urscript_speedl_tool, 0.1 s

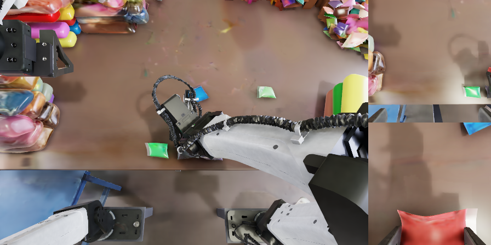R 4 521 227, -8 86 50, 100 9 0, 60. L -259 234 222, 0 90 44, 100 0 -1, 93. Camera 549, 0 91 42, 100 0 0

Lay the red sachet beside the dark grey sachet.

speedl(in_tool([0.000, 0.000, 0.000, 0.00, 0.00, 0.00]), a=5) # right
rq_move(27) # right
speedl(in_tool([0.000, 0.000, 0.000, 0.00, 0.00, 0.00]), a=5) # left
rq_move(1) # left
